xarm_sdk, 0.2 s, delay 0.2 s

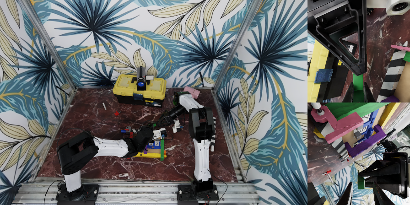R 342 -108 115, -36 79 -49, -83 -4 55, 29. L 328 -67 110, 84 -35 -41, -51 -26 -82, 14. Camera -109 -63 898, 62 -1 -79, 0 -100 2
right.set_servo_cartesian([342.3, -107.9, 114.5, 131.8, 42.3, -124.5])
right.set_gripper_position(270)
left.set_servo_cartesian([328.4, -66.9, 109.9, -116.6, -23.1, -101.4])
left.set_gripper_position(135)

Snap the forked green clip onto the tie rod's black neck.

right.set_servo_cartesian([342.9, -95.4, 112.0, 132.9, 42.9, -124.0])
right.set_gripper_position(274)
left.set_gripper_position(3)
